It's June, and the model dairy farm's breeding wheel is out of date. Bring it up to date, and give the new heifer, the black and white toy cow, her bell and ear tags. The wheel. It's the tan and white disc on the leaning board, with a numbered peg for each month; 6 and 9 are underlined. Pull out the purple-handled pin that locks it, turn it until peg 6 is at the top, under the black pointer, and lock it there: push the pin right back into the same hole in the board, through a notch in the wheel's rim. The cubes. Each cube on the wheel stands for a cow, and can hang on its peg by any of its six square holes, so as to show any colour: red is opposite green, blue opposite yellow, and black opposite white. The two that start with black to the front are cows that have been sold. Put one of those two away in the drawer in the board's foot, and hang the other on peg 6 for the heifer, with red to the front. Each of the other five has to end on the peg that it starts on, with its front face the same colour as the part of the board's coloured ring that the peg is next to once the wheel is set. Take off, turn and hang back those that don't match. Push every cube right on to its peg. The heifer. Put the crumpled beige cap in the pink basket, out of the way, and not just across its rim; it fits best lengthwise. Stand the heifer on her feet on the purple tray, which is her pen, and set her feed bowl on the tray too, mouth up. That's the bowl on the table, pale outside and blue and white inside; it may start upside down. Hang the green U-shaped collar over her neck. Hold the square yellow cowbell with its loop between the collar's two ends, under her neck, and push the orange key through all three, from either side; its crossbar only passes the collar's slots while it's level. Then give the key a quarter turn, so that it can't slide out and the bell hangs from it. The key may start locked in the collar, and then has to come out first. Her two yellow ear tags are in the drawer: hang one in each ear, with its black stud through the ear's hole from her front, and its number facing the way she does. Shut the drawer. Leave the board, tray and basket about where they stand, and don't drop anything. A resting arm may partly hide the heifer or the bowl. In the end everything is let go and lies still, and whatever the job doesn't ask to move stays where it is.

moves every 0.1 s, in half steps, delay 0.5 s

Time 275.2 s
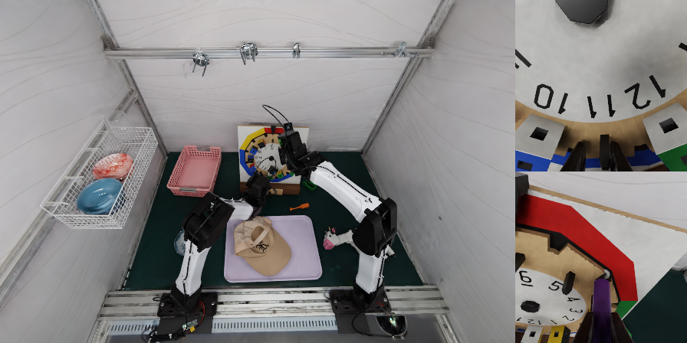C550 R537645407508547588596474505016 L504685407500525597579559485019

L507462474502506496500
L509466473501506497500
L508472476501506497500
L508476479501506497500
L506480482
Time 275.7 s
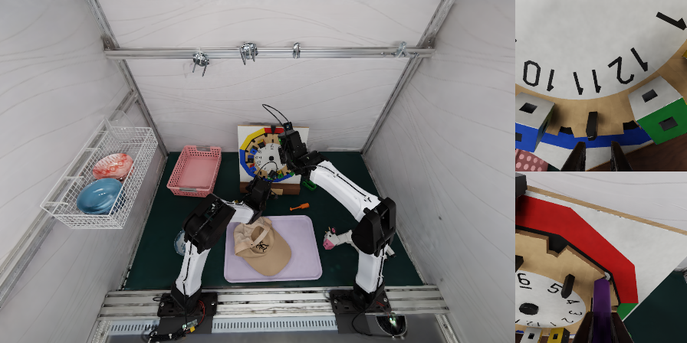C550 R537645407508548588596474505016 L503688403499527596578561484019

L505480485
L505476485
L507476484
L507478489
L507488493
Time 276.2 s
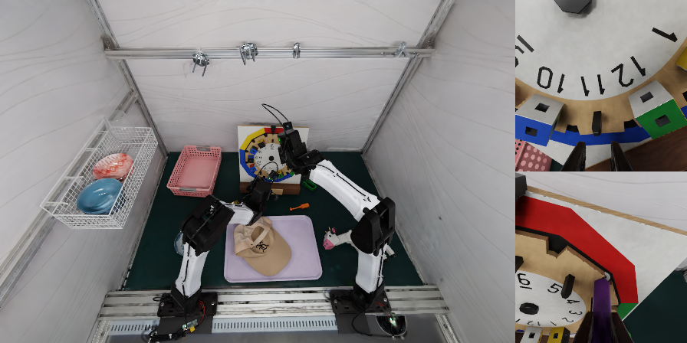C550 R537645407509548587596474505016 L504686402499526597578561484019

L504504495
L501514497
L501512497
L502508499
hold
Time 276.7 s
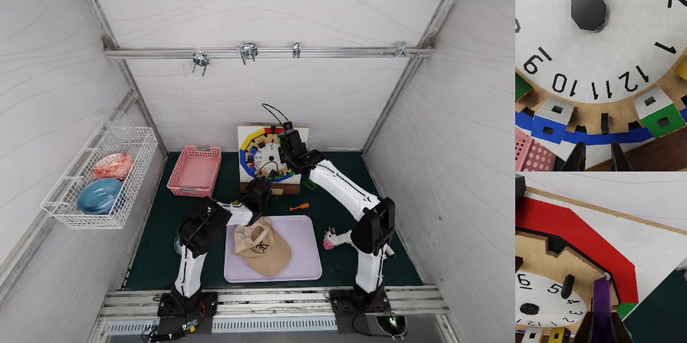C550 R537645407509548587597474505016 L504682400501524597579560485019

hold
hold
R501500502502500499514 L500502500500500500535
R501500502502500499514 L500502500500500500535
R501502502500500500512 L500502500500500500518
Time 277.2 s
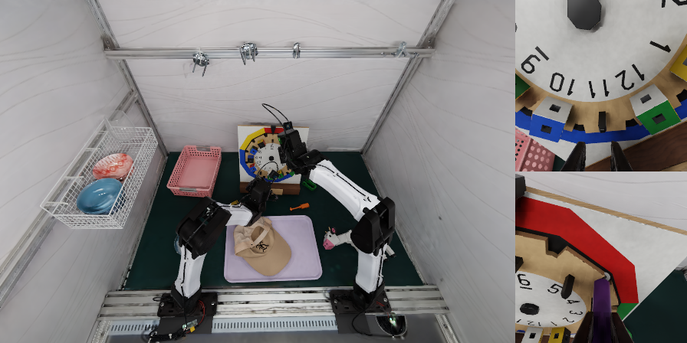C550 R537645407509548587597474505016 L504683400501526597578560483019

R505500492
R504498488
R503496489
R502496477
R502494466
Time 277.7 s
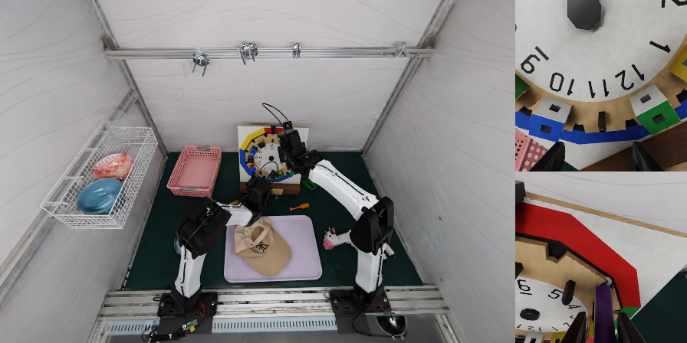C550 R536645408508547588597475504029 L504683400501526597578560483053

R515492446493496497500 L501494490500502507500
R532486426490494499500 L500486481500504512500
R562478419487488501500 L503458467501512525500
R587474420483484506500 L505426459504518533500
R594478439486490504500 L507388474507524538500
R586484460489494505500 L506372491509528541500
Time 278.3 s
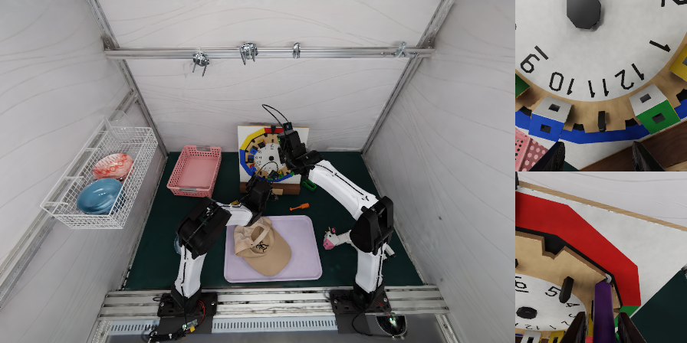C550 R538647407509549587596474504029 L504684399501526597578560483053

R541498475491494501500 L507374512509530544500
R511514484493494500500 L513372528509530544500
R494516487494494499500 L504378552511524536500
R494512487494494499500 L499384567511520529500
R493502488497494499500 L493408561511512517500
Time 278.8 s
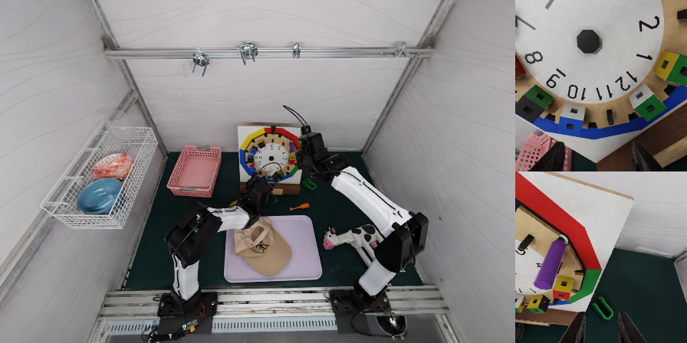C550 R553642395507553584597476507030 L506674393507525597568570477053

R494500490 L492432555509504511500
R493502488498494501500 L496480535503502508500
R495502489 L500510523496502509500
R496500490 L500516514496502509500
R497496495 L499508513499500506500
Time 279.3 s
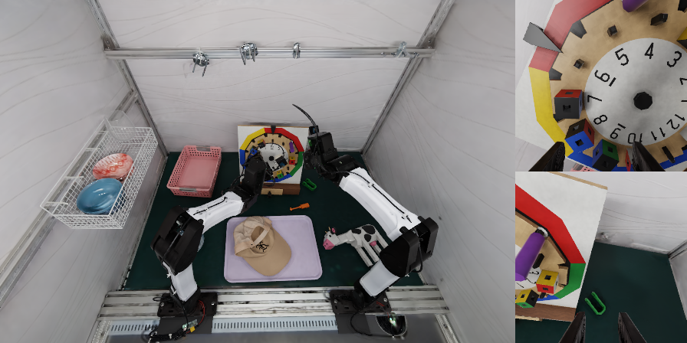C550 R557642394507555583597476507030 L507648401517518597552582475053

R496496498 L496502512
L496502512
L497500511
L498496508
L500494504
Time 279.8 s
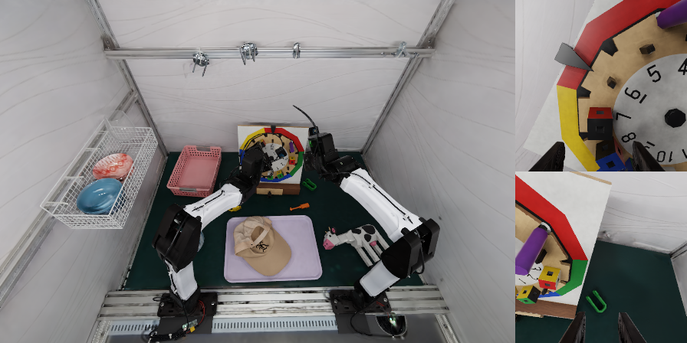C550 R557642393506556583597476509030 L507643405518516597550584476053

L500494500
hold
hold
hold
L500502504
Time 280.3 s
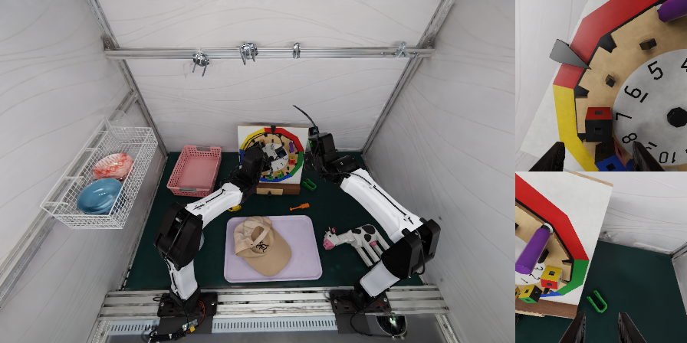C550 R557642393505556583597477510030 L507644406518517597548584476053

L502502511
L502506522
L501510528
L499510524
L498508520
L501504516
L502502518
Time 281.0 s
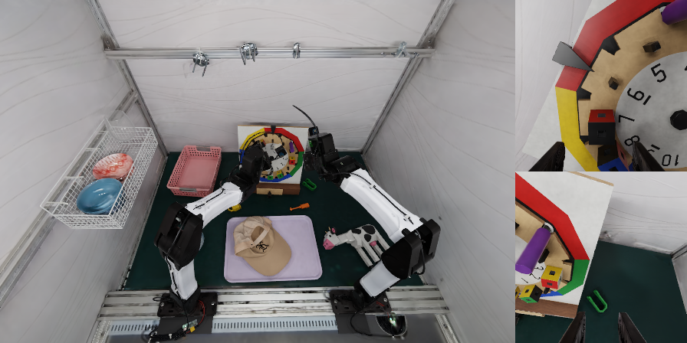C550 R556642393505556583597477510030 L507643408518516597548584477053

L502504518
L501504513
L500504512
L499502513
L500502512
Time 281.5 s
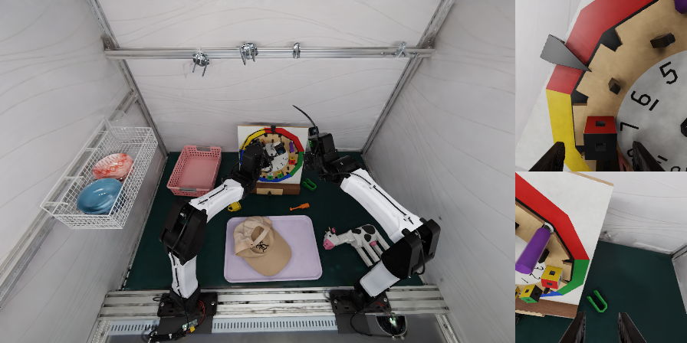C550 R556642393505556583597477510030 L506645412517517597548584477053

L500500507
hold
hold
hold
hold
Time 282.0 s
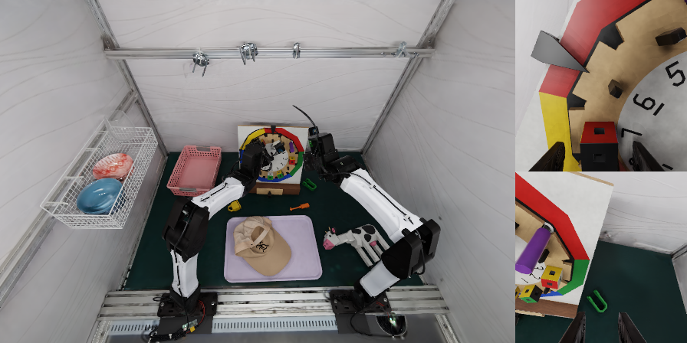C550 R556642393505556583597477510030 L506646414517517597548584476053

R501500502500500500505 L501498502502500499463
R501500502500500500505 L501498502502500499463
L501498502502500499480
L501496502502498499492
L501496502502500499492
L500496500502500499492
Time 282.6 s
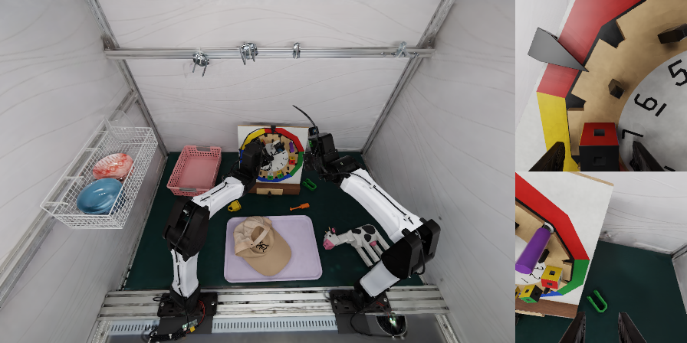C550 R556642393505556583597477510032 L506646415518517597548584476037

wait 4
L501496494
L503494489
L502488473
L504486457502502499490
R471500492497482507500 L513478430507514496490
R444498483496464512500 L524464407508528495490
R406492460495436522500 L545460375517554494490
R381484438497412533500 L567460354525578494490
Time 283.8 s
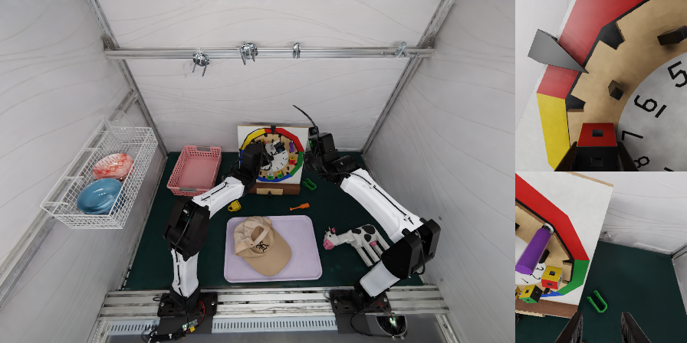C550 R556642393505556583597477510034 L506646415518517597548584476026

R367478416497400540500 L564472346527588495490
R362474407498394542500 L560476347530590495490
R369480412497398540500 L542488379522568498490
R381488416496404535500 L525498411513546499490
R419500442496432524500 L507498451506522501490
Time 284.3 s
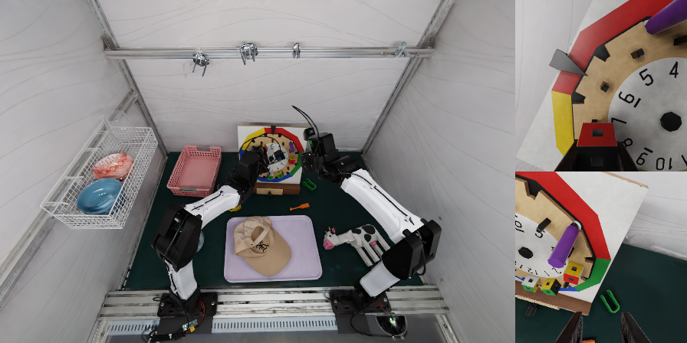C550 R550643391488558580595483527034 L509644402531512594547584474026

R451508467495458515500 L495504473499508503490
R474516485495478508500 L489502483
R486520497495488503500 L489502486
R493516500497492502500 L489502486
R496514500 L490502485
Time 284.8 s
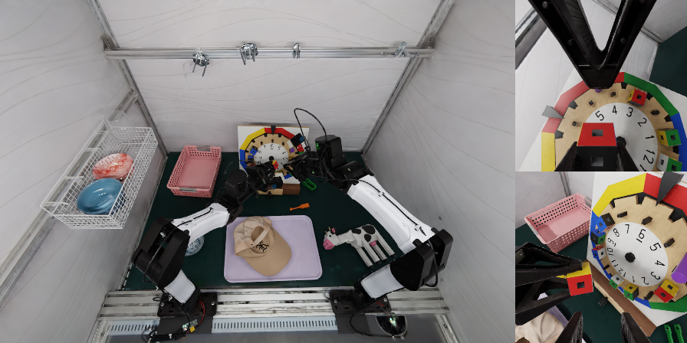C550 R527638375432550553563504577034 L518644381568501574536587466026

R497514502 L490502485
R497514502 L490502485
R498514504 L492504486
R498514501 L495510492
R500510500 L498514497
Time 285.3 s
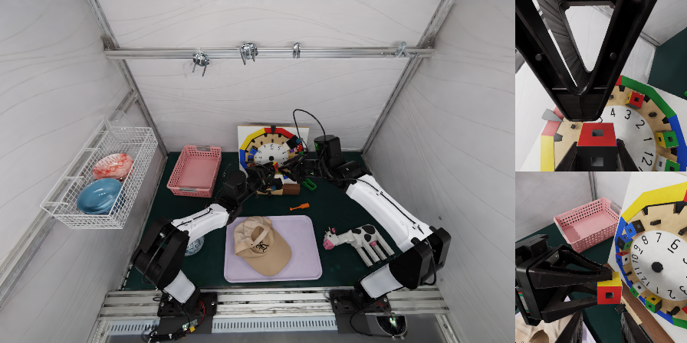C550 R524638373426549547557507582034 L518644381568501573536587466026

R500506500 L500514500
L501508502
hold
hold
hold
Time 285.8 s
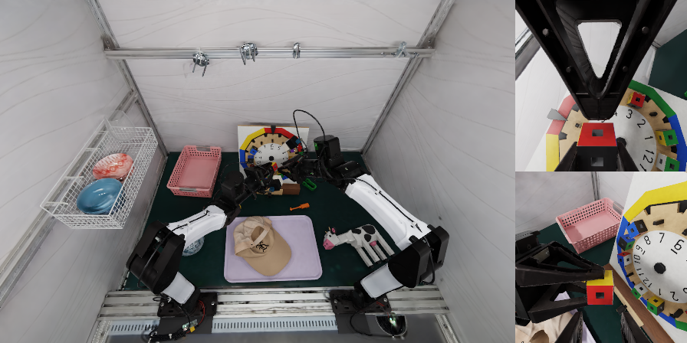C550 R524639374425549545555508583034 L516643379568501573536587466026

R495502503501502502500
R491502508502504503500
R487502510503504505500
R484504508
R485506507
R485508502498504501500
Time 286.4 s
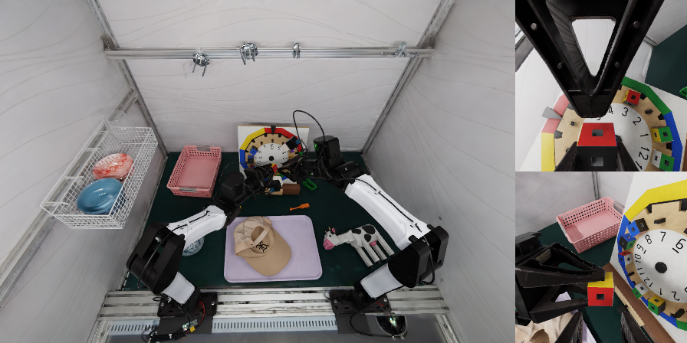C550 R524640374425549545555508583034 L516644379568502573535587465026

R487506501
R490504499
R493500500
R494498499
R494498499
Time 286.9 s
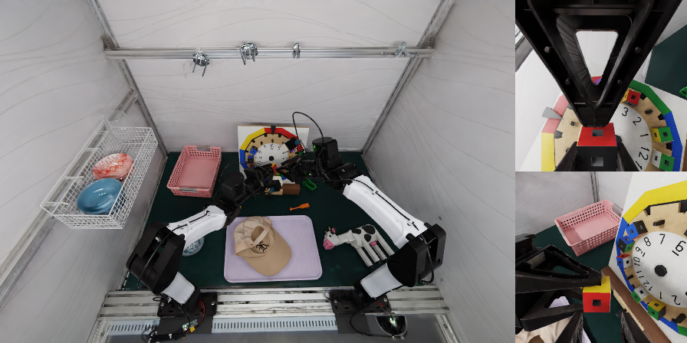C550 R522641375425547546555507583034 L516644379568502573535587465026

R494500499
R494498499
hold
hold
hold
hold
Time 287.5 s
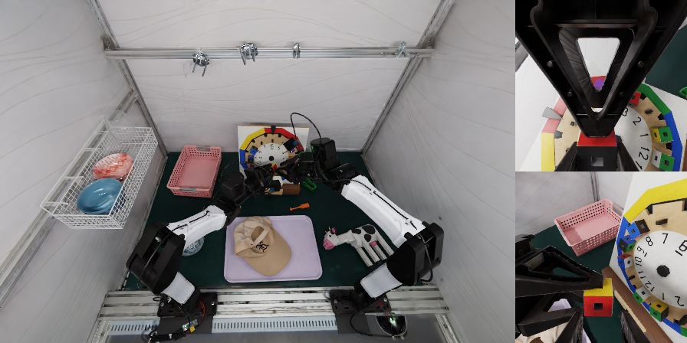C550 R521642375425547546556508583034 L516644379568502573535587465026

hold
R495498503
R493500507
R487502510503500501500
R487500513
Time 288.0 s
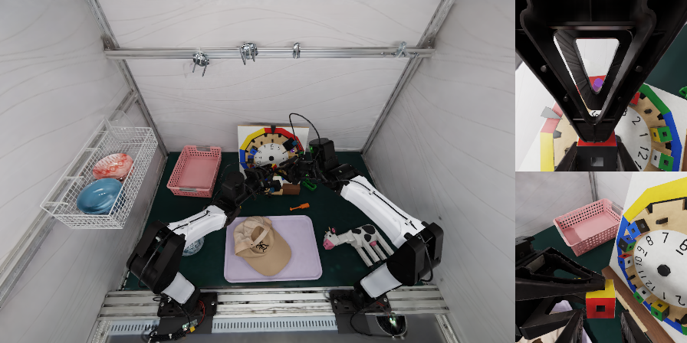C550 R521642375425547547557508582034 L516645379568503573535587464026

R484494512
R490492511
R489492509
R491492508
R492490505
R494490506
R498490504
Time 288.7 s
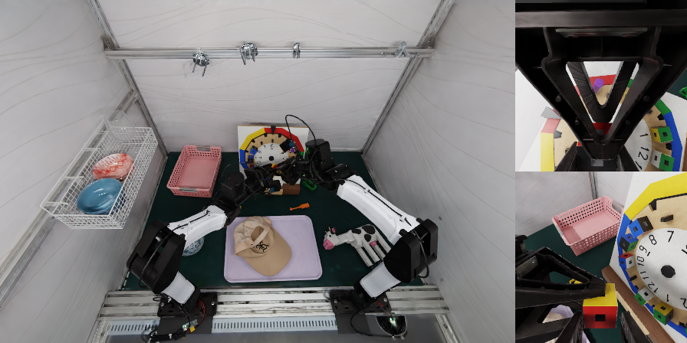C550 R519645377426548546557508582034 L516644379568502573535587465026

R498490504
R498490504
R498490504
R499490503
R498492501
